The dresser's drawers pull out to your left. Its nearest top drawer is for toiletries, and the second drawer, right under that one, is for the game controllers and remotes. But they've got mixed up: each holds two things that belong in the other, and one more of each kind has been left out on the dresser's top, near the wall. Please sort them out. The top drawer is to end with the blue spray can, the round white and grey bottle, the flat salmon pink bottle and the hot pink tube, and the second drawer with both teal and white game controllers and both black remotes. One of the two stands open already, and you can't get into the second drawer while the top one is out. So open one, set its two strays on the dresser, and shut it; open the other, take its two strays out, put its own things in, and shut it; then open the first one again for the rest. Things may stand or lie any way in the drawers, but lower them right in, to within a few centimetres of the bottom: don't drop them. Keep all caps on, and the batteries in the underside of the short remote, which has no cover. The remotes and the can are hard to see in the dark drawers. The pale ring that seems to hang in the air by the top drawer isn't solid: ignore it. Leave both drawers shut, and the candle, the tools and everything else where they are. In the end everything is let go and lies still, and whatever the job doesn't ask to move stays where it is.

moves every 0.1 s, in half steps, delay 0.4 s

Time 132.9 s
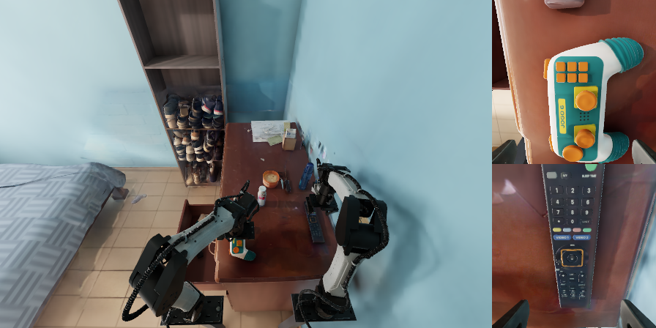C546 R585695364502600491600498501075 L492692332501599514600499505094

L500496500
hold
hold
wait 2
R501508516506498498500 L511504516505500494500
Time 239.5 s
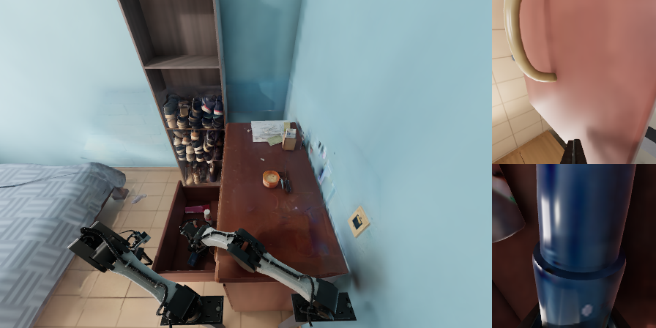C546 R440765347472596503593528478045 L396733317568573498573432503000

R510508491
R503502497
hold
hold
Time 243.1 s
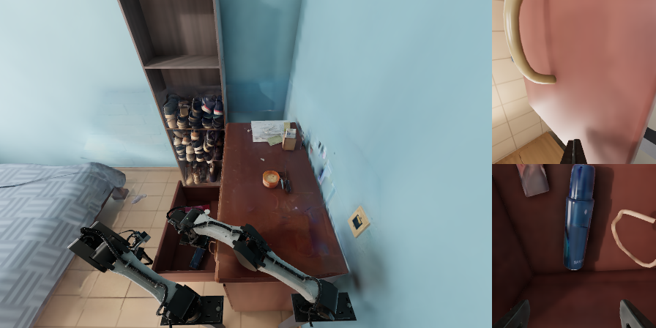C546 R449725341490600500599510488074 L397733317569572500572431503000

R563400538517498509500 L571498506498496451500
R543404539519500513500 L566496505497498455500
R542402538521500515500 L571490506497496453500
R553410530520498511500 L583484507493494448500
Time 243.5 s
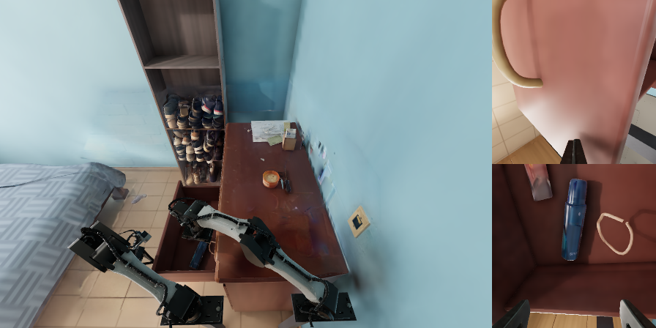C546 R455713344490599503599510490074 L400732318575567501566425504000

R573416522516498506500 L595478510493492442500
R555422525517500508500 L597478509491492442500
R558424527517500508500 L611480509491492436500
R565428523519500507500 L623482507490494430500
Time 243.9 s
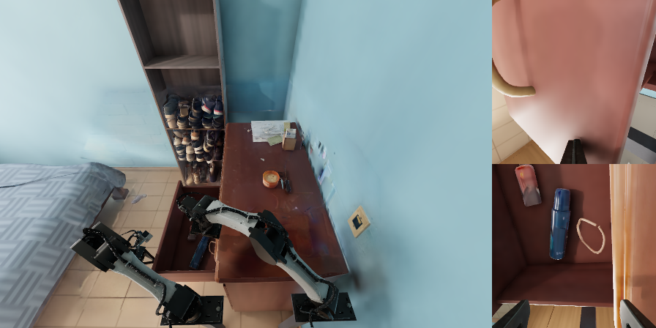C546 R465706345490599506599510492074 L401732319578563502563422503000

R582428516516498504500 L635486506491494426500
R562432519516500506500 L632482501489494428500
R563430521516500506500 L637482497489496428500
R573436516516498504500 L642484494487496429500
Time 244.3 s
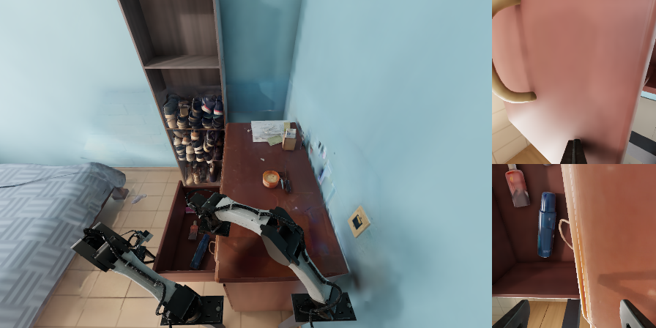C546 R475701345492599508600508494074 L402733320579561504560420502000

R590440509515498500500 L648488492488498431500
R571442515516498504500 L635486491487498435500
R569440513518498503500 L640484488487498441500
R577446506515498502500 L642480485485498448500
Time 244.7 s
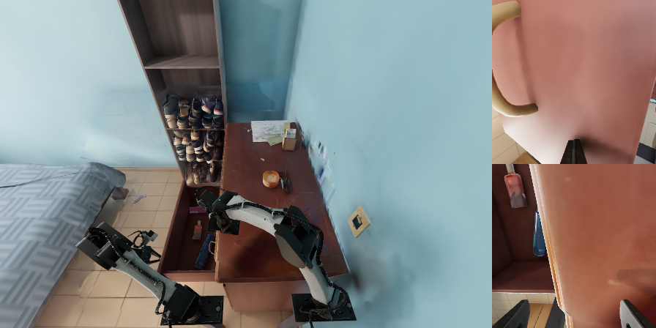C546 R485696345494599510600506496074 L409735322585552506552415499000

R592448502515498500500 L647478482485498455500
R573450508513500502500 L624478482487502462500
R575450507513498500500 L617474478486504467500
R581456499512498497500 L612470477485504471500
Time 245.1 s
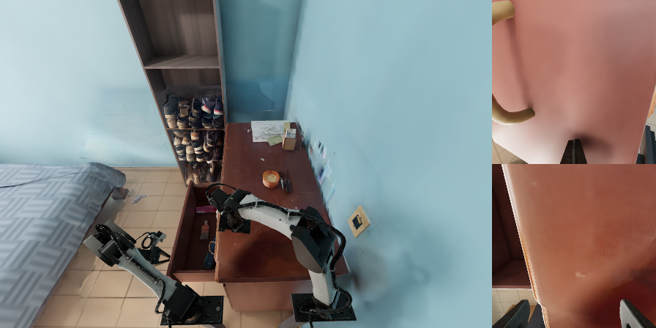C546 R496692344496599512600504499074 L422735322591540507540408500000

R601460489508498493500 L618468476486502473500
R585462492509498495500 L603468474484504473500
R586462487507498496500 L610466472478504469500
R591466484506496492500 L616464470476502468500
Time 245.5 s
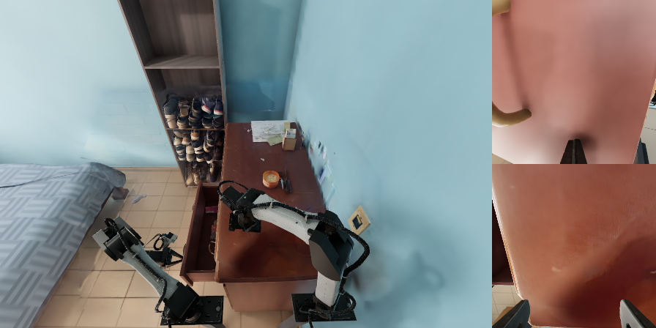C546 R506688345497599515600503501074 L435735322594534508534406500000

R605468475503496491500 L626462467476502468500
R588470480504496493500 L611462467474502470500
R588468480505496494500 L606462464472502469500
R592468481505494494500 L602462466473500471500
